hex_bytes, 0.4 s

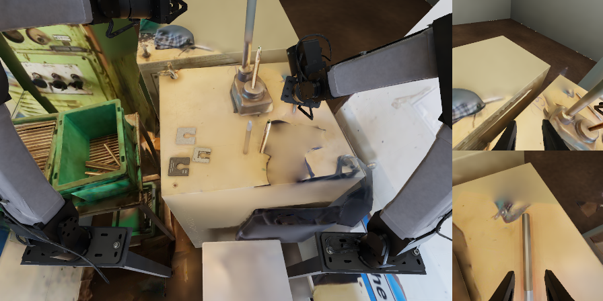R 222 486 501, 20 71 68, 96 0 -29, 34. L -117 295 607, 67 35 65, 73 -18 -66, 30. Camera 535, 1 85 53, 100 -1 0

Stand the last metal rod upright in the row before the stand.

7F38058007FB7F37F99F78007FA7FA80680B805ABF
